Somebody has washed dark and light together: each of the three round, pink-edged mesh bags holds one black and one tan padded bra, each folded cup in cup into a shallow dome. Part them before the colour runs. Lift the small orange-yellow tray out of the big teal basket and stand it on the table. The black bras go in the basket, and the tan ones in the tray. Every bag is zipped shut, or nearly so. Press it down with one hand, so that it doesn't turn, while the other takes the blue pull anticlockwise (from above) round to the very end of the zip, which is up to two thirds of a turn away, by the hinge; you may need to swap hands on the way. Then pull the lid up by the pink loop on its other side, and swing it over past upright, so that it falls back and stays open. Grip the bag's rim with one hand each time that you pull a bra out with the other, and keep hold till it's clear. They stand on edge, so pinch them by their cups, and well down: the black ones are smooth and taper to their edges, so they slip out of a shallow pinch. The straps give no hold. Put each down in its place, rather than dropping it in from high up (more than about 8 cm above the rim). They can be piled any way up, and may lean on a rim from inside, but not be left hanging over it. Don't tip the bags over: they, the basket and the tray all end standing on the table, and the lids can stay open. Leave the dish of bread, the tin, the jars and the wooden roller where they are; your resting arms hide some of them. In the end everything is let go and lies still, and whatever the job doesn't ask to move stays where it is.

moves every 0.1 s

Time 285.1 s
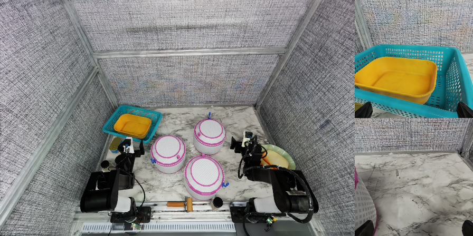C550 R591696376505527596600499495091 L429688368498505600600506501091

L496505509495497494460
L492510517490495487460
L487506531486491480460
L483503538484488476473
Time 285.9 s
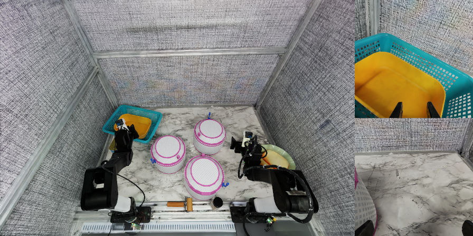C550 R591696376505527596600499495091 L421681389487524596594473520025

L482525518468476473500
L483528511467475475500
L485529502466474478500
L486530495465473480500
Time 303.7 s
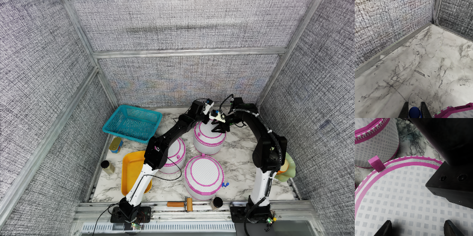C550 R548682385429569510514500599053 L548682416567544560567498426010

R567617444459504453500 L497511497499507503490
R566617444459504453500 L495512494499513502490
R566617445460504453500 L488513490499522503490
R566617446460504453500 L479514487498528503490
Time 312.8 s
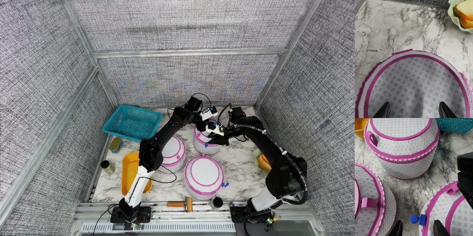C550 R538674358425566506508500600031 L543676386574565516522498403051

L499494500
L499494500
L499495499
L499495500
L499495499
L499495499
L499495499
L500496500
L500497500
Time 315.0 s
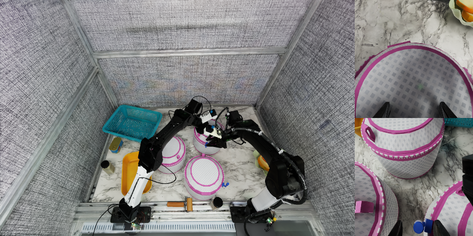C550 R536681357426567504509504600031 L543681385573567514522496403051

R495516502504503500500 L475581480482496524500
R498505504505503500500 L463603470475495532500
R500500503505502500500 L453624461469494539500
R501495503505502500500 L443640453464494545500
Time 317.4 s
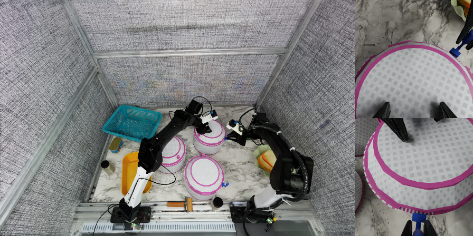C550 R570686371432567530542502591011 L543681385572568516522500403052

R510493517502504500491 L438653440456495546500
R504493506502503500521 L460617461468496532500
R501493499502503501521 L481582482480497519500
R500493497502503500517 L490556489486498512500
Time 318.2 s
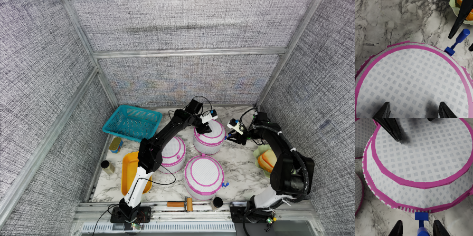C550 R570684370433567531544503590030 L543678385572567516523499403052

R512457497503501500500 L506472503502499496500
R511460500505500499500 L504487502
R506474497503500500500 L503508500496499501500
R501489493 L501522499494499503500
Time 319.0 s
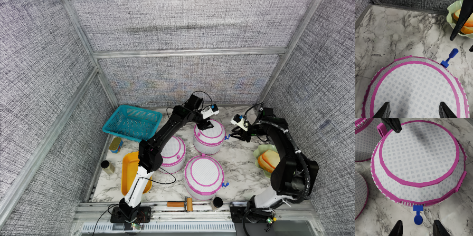C550 R573676370433567532545502589030 L544670385575564518523500403052

R500493499 L502514500497500502500
R501494500 L502509500
R501496501 L502504500
R501498501 L501498500
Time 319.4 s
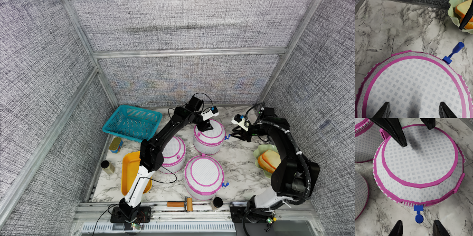C550 R573674370433566533545501589030 L544675385574566516524498403052

L501493499
L501493500
L500497499
hold
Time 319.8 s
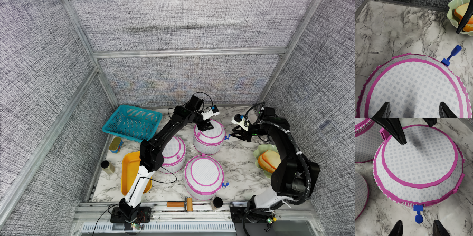C550 R573674370433566533545501589030 L544673385574565517523499403052

hold
hold
R500497505503502498500 L496499499501499500500
R499494509505504496500 L493497499
R492481517513508492500 L483488500504496500500
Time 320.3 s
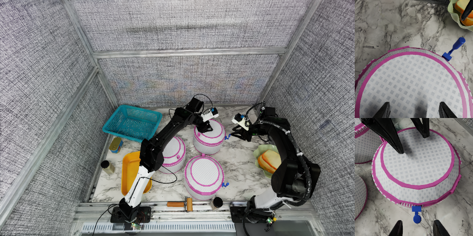C550 R573672371434566537547497588030 L544679384572568514523495403052

R486471524518513489500 L476467503509493498500
R469461527523519493500 L469444512514489496500
R461455530526525498500 L467428523519487495500
R456466528521529507500 L464433532519484496500
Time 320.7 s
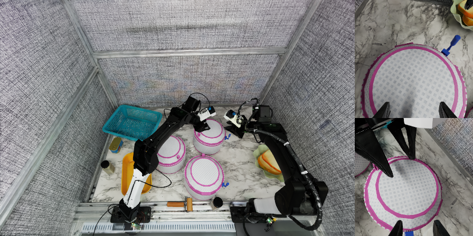C550 R559660373442559557554475580030 L537670384571567523530501404052

R456474527518532515500 L461447535516483498500
R456498522509532521500 L462467533512483501500
R456514517503532525500 L464479531509484503500
R460524511499529524500 L467488526506485505500
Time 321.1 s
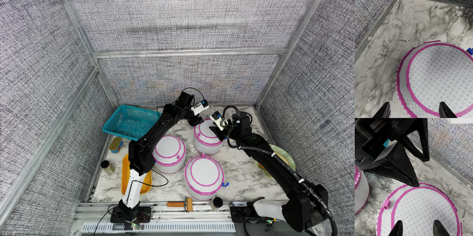C550 R540663372447549570572481567030 L528666392565567537542509410052

R466527508498527522500 L469493523504487505500
R473528505498522518500 L472496519503489505500
R477532504497518514500 L476500517502490505500
R488523506499514509500 L481500514502492504500
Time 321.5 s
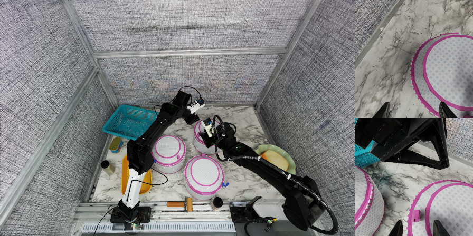C550 R529673369450547573582497558030 L522667396558570542549511413052

R497511509501512506500 L487498510502494502500
R503501511503510504500 L490496509502496501500
R503500510504508503500 L491496508502496501500
R502502508503506502500 L491496508502496501500
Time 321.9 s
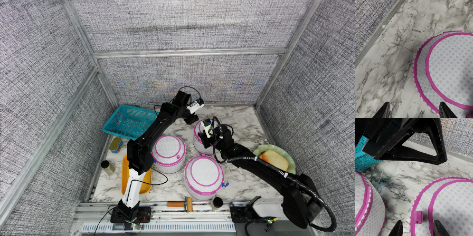C550 R528674370453546575585499553030 L521667397557570543550512414052

R501503507503505501500 L491496508502496501500
R500504506502504501500 L492496507502497500500
R500505504 L495496505
R500502502 L498496503
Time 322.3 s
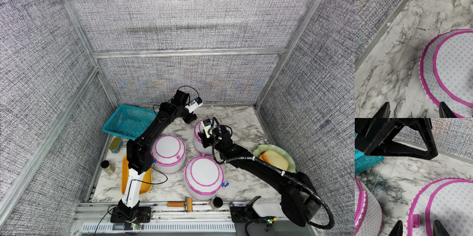C550 R528675371456544578587499550030 L519667399555570545552513416052

L501496501
L502496500
L502496500
L502496500
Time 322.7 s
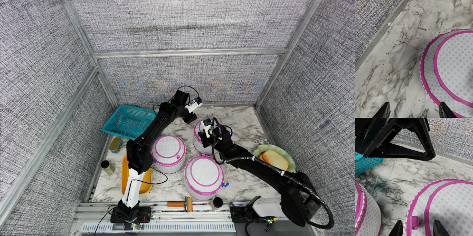C550 R528674372456543579587499549030 L519667399555570545553513416052

L502496500
L502496500
L501498500
hold
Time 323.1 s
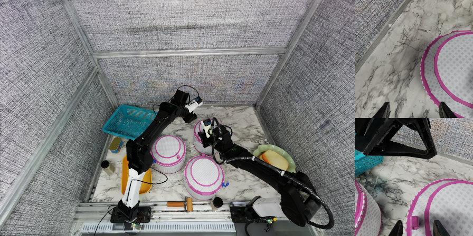C550 R528674372456543579587499549030 L519666399555570546553513416052

hold
hold
hold
hold
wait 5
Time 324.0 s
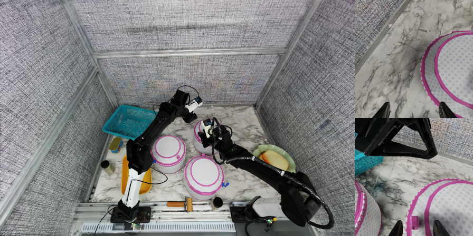C550 R528674372456543579587499549030 L519667399555570546553513416052

hold
L500498499
L500498499
L500498499
R497500501 L500498499
R493501502502500501500 L500498499
R490509506 L500498499
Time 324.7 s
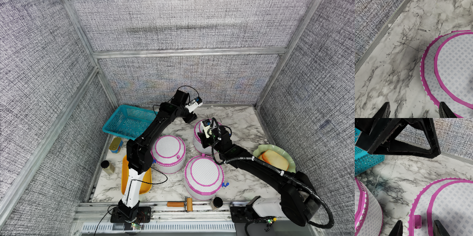C550 R527675371455544578586499550030 L519667399555570546553513416052

R490516511 L500498499
R493520513 L500498499
R496518513501502501500
R497508510502502501500
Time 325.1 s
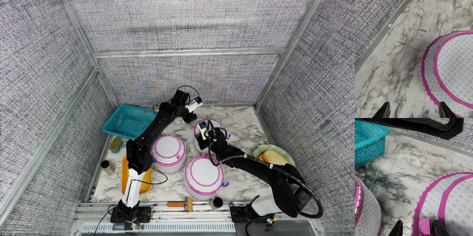C550 R524683373455546576586499551030 L519667399555570546553513416052

R499501508503502502500
R503500507502502501488
R505500507502502501488
R505500507501502501475
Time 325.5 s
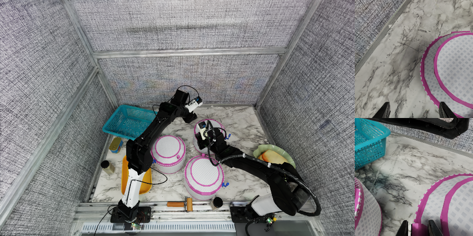C550 R524683374455545577586499551017 L519666399555569546553513416052

R504499506501502501482
R503502504500501500487
R503503503500501500489
R502503503500501500489
R502503503500501500489
R502503503
R502503502
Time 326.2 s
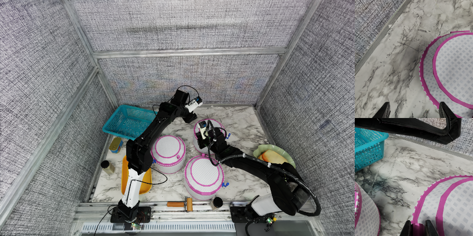C550 R524683374455544578586499550013 L519666399555570546553513416052

R502503502
R502503502
R502503501
R502504500
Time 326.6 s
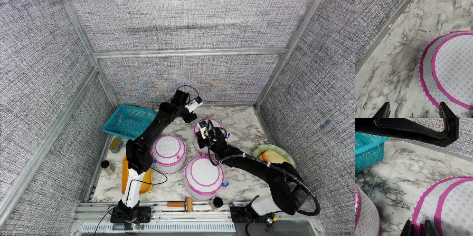C550 R524682375455543578587499550012 L519666399555570546553513416052

R501504500
R501504500
R500496498496499504490
R498489496493497510490
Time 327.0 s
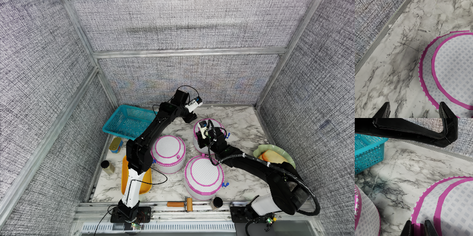C550 R524682375454542578587502550012 L519666399555570546553513416052

R499473497489496517490
R500458497487496522490
R505442499485496528490
R508428499485495534490
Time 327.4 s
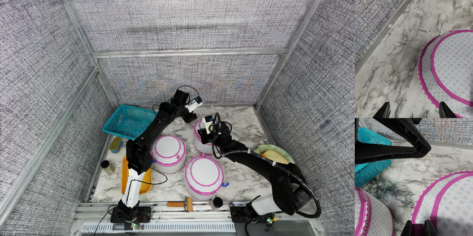C550 R527677377445545571584526548011 L519666399555570546553513416052

R515422502485495536490
R519422504485495537490
R523425507486495537490
R525428507486494537490
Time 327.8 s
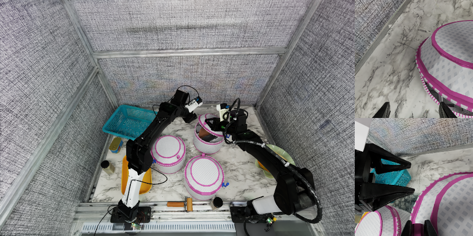C550 R537659383432535564569562539011 L519666399555570546553513416052

R529436510486494536490
R531444514486494535490
R533452516486494535490
R536456518487494534490
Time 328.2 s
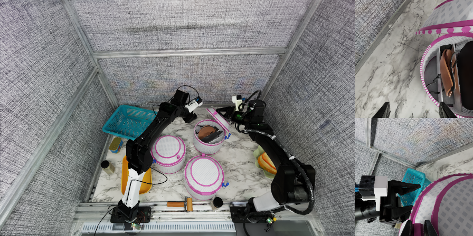C550 R551647390422521559542588523011 L519666399555570546553513416052

R537462518488495532490
R537467519489495530490
R534473517490496527490
R531477517491496525490
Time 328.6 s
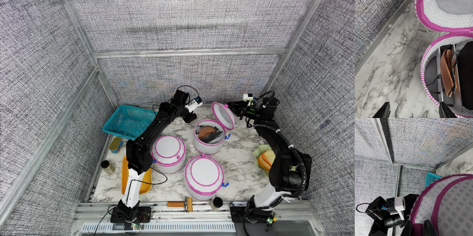C550 R566644398418507557513599507011 L519666399555570546553513416052

R527482514492497522490
R524485513493497520490
R519488510494498516490
R515491509495498513490
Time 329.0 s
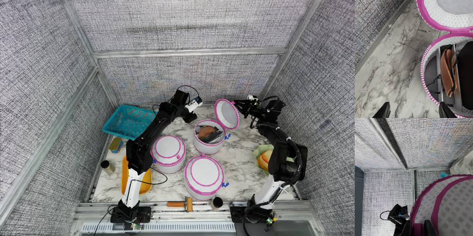C550 R575645404418497557493600495011 L519666399555570546553513416052

R507491505498498508490
R502491502500498505490
R497489499501498502514
R495488497503497500514
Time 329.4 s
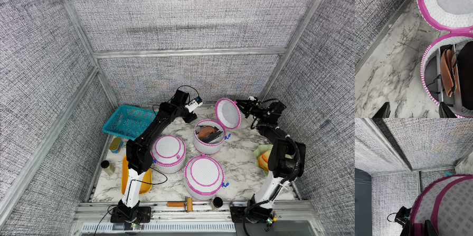C550 R578646405418494557487599491018 L519666399555570546553513416052

R503489490503497499512
R512490484502498499500
R517484480
R517476478500499500500
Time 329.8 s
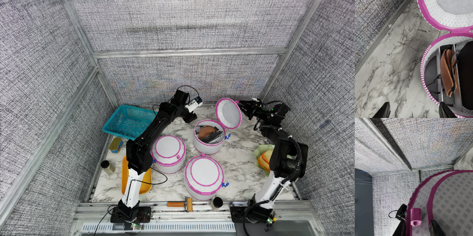C550 R584648403418495557486598489024 L519666399555570546553513416052

R511457477503499499500
R507441476506499497500
R500444479508498497500
R496453484507498497500
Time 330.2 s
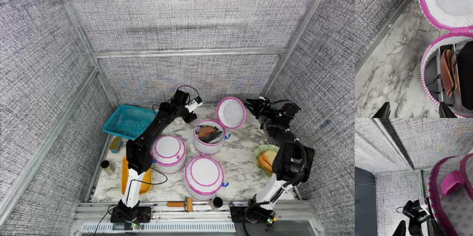C550 R589640399418495557486598490024 L519666399555570546553513416052

R492467489505498498500
R492475492504499498500
R492476492504499498500
R493475493505499498500
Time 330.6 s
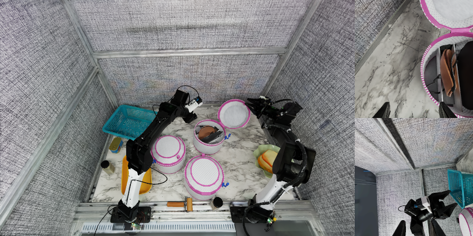C550 R589638399418495557486598489024 L519666399555570546553513416052

R494476493505499498500
R495481494505500498500
R496490496
R497499500
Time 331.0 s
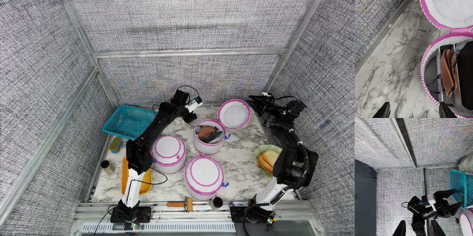C550 R588632396418493556488599494024 L519666399555570546553513416052

R499504503
R500505503
R501504503
R502504503
R502504503
R501504502
R501504502
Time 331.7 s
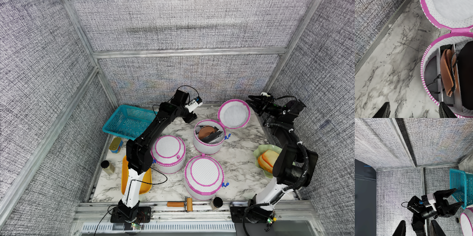C550 R587632396418493556488599494024 L519666399555570546553513416052

R501504502
R501504502
R501504502
R501504502
R501504502
R501504501
R501503501
hold
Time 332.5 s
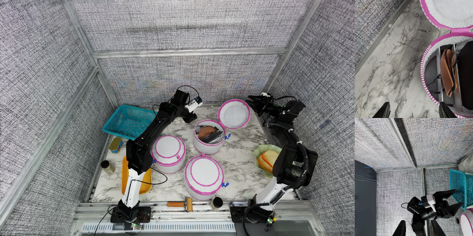C550 R588632397418493557488599494024 L519666399555570546553513416052

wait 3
R498505501502502496500 L501500500
R496510502505504492500 L502501499
R491515501508505487505 L503502498500500500510
R486515497511506483505 L504503498500500500510
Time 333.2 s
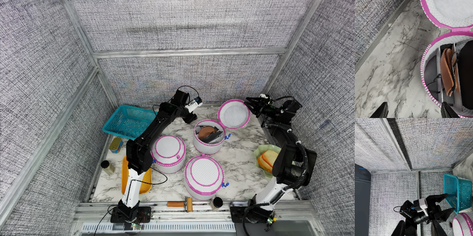C550 R587639399419497559494600497027 L518667399555570545553513416059

R482512491514505477500 L505503497501500499505
R480509487517505472500 L507501496
R480511484518503468500 L510498495503501498500
R480518483517502466500 L511492496504501497500
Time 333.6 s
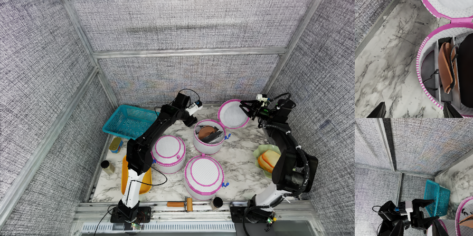C550 R581643397423507563519598512028 L519673397553573543553511416061

R480524481516499464500 L511489497505501497500
R480526479516496462500 L511489497505501497500
R480526476516492460500 L511491497504501497500
R480524474516488459500 L511493497504501497500
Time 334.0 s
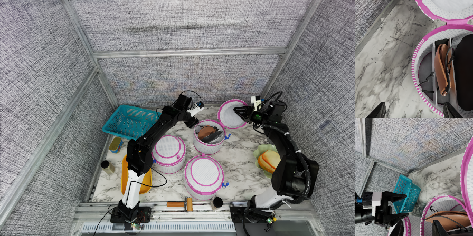C550 R575654393427526563551582525028 L521673396554572543552512415061

R480520472517483459500 L511494497503500497500
R480514471518480458500 L511494497503500497500
R480512468519475459500 L512493498504500497500
R480513466518471460500 L513494498503501497500
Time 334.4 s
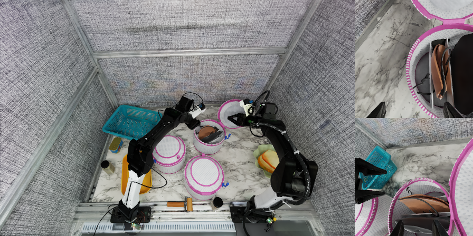C550 R569664387430546554571552547028 L524676394554572543552511415061

R480514464517466462500 L514495499503501498500
R480515464515463463500 L515495500503501498500
R481519464512459467500 L516498501502500498500
R482525464509457469500 L517500502
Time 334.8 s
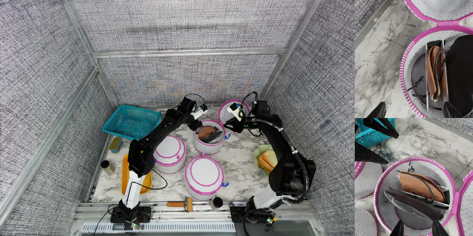C550 R563668379434564539561516578028 L526675393555572542552511415061

R483528462506455473500 L519504503502501498500
R483526460504453476500 L520509505501501499500
R482522461503452481500 L522514505501501500500
R483520463501452484500 L522518504500502501500
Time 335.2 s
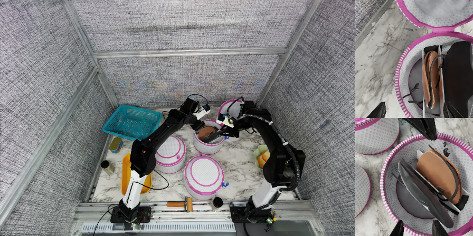C550 R558678372440579515522498598028 L530676392556572542551511415061

R485518465499456488500 L521519502
R486516467497459491500 L520516502500502502500
R488511471496467495500 L518514503
R489507475495473497500 L516513502501502501500
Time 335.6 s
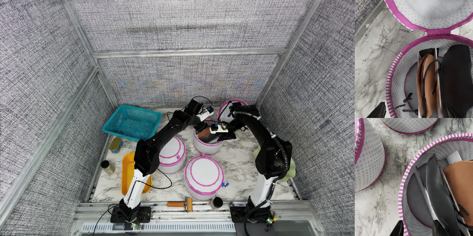C550 R553685367448585494482496598028 L535679392556572542549512414061

R493501479495483499500 L511513501
R496496483495490500500 L508513502
R498492485495496501500 L507512503
R498491487495498502500 L507512503
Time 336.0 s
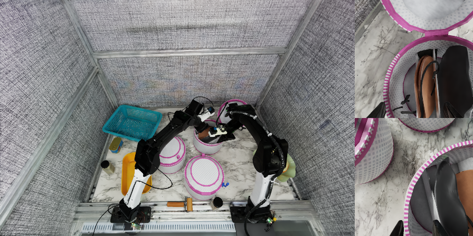C550 R553687366451587489471496596028 L536679392556572541549512414061

R497492488494499502500 L506512503
R497492488494500503500 L507512503
R497493489494500502500 L506510503
R497495490495500502500 L505504503
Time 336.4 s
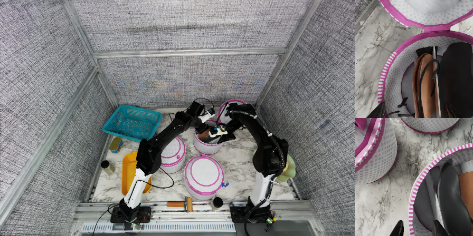C550 R553686364451586486470498595028 L537683392554574540548511413061

R497496493496501502500 L503497502
R497498496498501502500 L502493502
R498499498 L501494501
L500496500
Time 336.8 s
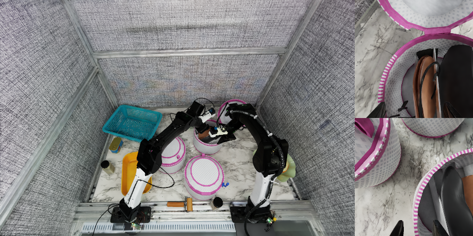C550 R552685363450585484470500596028 L538683393555573541548512413061

L499497500
L499498499
L499498499
L499498500
L499498499
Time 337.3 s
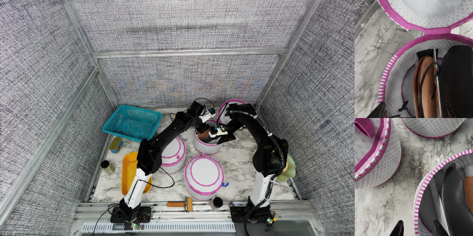C550 R552685363450585484471501596028 L538683393555573541548512413061

L499498499
L499498499
R500499502 L499498499
R500498502 L499498499
R500498501 L499498499
